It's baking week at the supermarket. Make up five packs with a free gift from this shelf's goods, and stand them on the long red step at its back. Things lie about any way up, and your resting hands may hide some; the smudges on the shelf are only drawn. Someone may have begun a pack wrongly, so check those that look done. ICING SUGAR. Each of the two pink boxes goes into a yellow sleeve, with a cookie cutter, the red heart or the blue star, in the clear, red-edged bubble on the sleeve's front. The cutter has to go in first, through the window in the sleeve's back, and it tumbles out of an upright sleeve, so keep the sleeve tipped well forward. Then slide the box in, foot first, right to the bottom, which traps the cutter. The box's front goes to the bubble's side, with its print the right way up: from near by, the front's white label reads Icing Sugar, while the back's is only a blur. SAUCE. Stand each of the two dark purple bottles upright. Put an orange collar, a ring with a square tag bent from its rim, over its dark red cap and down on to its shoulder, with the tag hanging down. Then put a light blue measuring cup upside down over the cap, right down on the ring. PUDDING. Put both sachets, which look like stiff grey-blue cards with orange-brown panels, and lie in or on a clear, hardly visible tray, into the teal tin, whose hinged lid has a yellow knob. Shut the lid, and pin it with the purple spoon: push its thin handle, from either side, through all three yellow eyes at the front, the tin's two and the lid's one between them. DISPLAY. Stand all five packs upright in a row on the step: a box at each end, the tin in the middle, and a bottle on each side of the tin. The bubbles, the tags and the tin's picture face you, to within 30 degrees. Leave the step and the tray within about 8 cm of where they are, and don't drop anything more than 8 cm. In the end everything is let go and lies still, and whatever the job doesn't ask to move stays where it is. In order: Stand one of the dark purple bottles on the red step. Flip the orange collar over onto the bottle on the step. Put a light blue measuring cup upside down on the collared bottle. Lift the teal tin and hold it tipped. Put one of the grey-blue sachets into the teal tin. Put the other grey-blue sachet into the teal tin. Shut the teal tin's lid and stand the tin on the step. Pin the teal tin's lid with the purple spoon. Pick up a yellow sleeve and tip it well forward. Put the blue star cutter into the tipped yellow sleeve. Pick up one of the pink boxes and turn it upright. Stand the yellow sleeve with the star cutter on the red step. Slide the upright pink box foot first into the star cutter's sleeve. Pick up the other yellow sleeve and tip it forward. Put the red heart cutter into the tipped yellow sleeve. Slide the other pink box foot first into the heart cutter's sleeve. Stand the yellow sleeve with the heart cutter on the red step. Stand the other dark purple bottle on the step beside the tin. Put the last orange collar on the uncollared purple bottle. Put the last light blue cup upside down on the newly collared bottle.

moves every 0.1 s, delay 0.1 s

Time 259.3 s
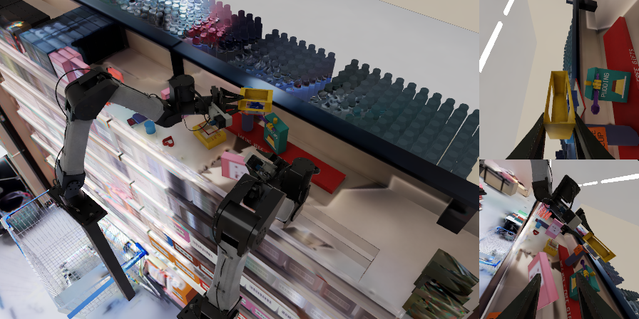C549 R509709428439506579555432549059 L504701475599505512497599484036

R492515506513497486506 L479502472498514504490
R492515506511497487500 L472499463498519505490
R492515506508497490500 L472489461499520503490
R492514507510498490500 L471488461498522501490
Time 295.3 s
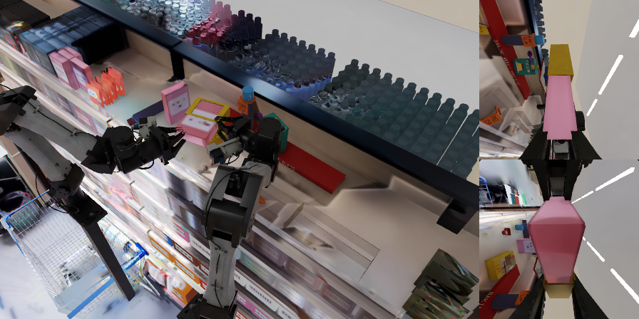C549 R484689441421499562501400500036 L466689432580501560501400501021

R500498499 L505497502
R500498499 L505497502
L504499502
L503500501
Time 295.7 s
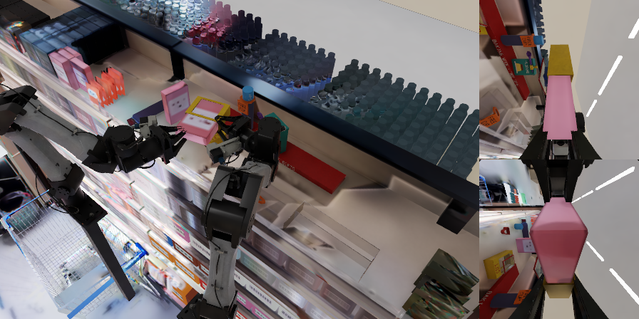C549 R484688442422499563501400500036 L467688433579501561500400501021

hold
R499501498
R499501499
R498501499
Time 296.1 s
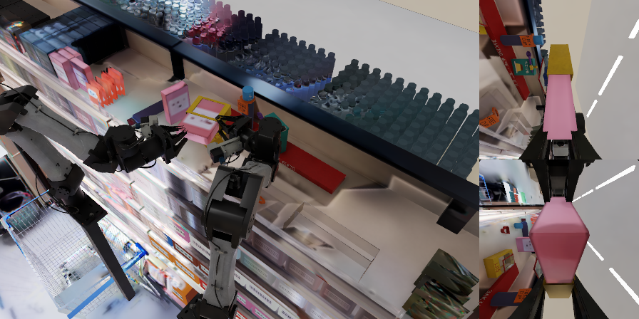C549 R484688442422499563501400500036 L467688433579501561501400501023

R498500499
R498500499 L500501501500500501525
R498501499 L500501501500500501525
R498501499 L499501500500500500519
R501500502 L501502495
R502500504 L501502495
